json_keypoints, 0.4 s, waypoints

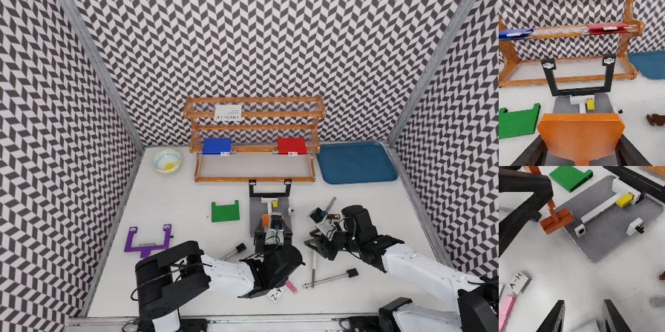R 243 -118 75, 36 66 -66, 80 -58 -15, 38. L 274 7 129, 98 -4 -21, -5 -100 -5, 64. Camera -104 64 875, 64 1 -77, -1 -100 -2
{"right": {"points": [200.3, -197.4, 154.3, 220.5, -101.2, 79.6, 266.5, -135.0, 70.9]}, "left": {"points": [157.2, 11.5, 154.1, 272.2, -35.0, 126.7, 276.6, 48.3, 131.0]}}

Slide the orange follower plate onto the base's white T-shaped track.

{"right": {"points": [200.4, -197.5, 154.2, 220.3, -101.1, 79.7, 266.7, -135.0, 70.9]}, "left": {"points": [161.9, 7.7, 153.8, 280.2, -14.3, 134.4, 280.5, 28.4, 134.8]}}
